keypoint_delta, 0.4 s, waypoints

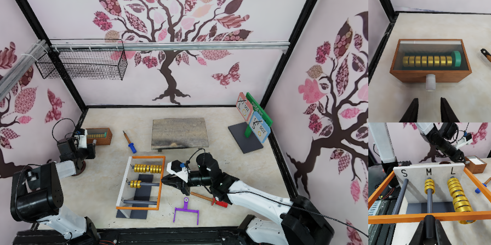R -66 703 296, -96 29 5, 6 5 100, 15. L -474 814 526, -4 57 82, 100 0 5, 29. Camera 889, 0 77 64, 100 0 0

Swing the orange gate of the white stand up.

R472424501505514508504512499 L500500500504500500495500500
